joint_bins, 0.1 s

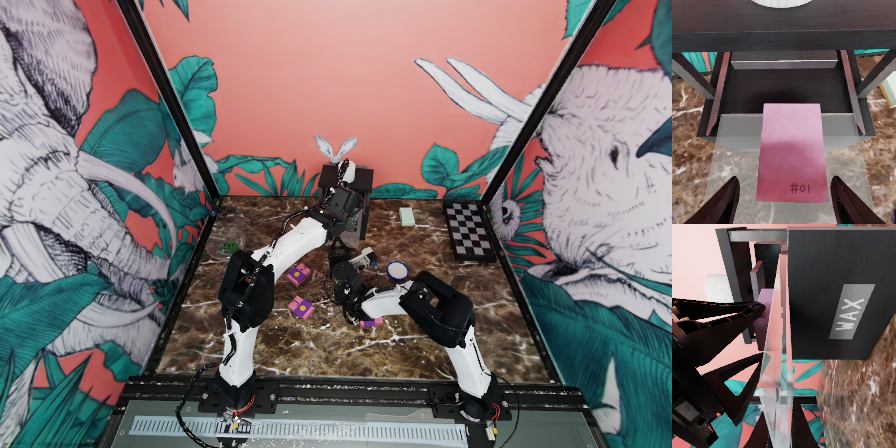R joints 55 124 65 58 47 92, 410 53 151, 99 11 -1, -1 -1 -100, 8. L joints -34 116 101 -30 -21 -18, 490 44 179, 74 -9 -66, -12 -99 -1, 69. Camera -115 53 863, 64 1 -77, 2 -100 1

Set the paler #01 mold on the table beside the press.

128 128 128 128 128 128 0 128 129 128 128 128 128 184
